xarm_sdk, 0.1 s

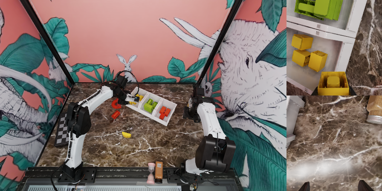R 298 -355 163, 23 -5 -97, -18 -98 1, 55. L 448 32 124, 25 -38 -89, -91 24 -35, 30. Camera -118 -61 887, 63 -1 -77, 0 -100 1
right.set_servo_cartesian([298.1, -355.1, 162.8, 179.6, -13.5, -10.2])
right.set_gripper_position(510)
left.set_servo_cartesian([447.9, 32.2, 124.1, -158.6, -16.6, -111.1])
left.set_gripper_position(283)

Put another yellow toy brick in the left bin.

right.set_servo_cartesian([298.1, -355.1, 163.1, 179.6, -13.5, -10.2])
left.set_servo_cartesian([469.9, 2.7, 132.9, -151.7, -17.1, -119.4])
left.set_gripper_position(0)
